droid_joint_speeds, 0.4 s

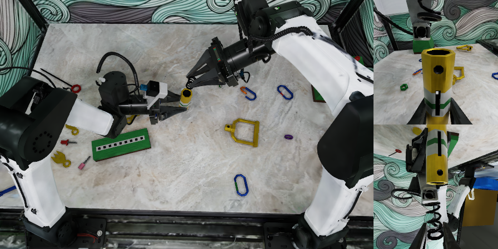R joints 21 114 104 -68 -64 93, 330 -20 234, -23 87 -43, -93 -32 -16, 19. L joints -21 120 46 62 64 18, 338 15 108, 8 -99 -7, -99 -7 -12, 28. Camera -2 -18 698, 42 3 -91, 2 -100 -2

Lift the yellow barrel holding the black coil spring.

[0.00, 0.03, 0.00, -0.03, -0.03, -0.03, 1.00, 0.00, 0.00, 0.00, 0.00, 0.00, 0.00, 1.00]
